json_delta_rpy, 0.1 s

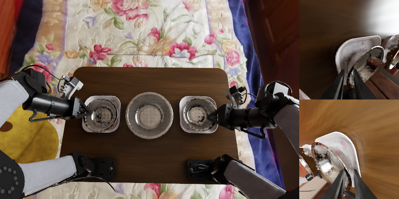R 183 -230 31, 13 48 -87, -23 -84 -50, 23. L 197 247 36, 0 -48 -87, 0 -87 48, 23. Camera 86 1 609, 28 1 -96, 2 -100 -1

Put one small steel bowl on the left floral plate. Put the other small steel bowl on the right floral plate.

{"right": {"position": {"x": -1.2, "y": -6.2, "z": 11.2}, "grip": 0.25}, "left": {"position": {"x": 0.7, "y": 6.1, "z": 11.3}}}
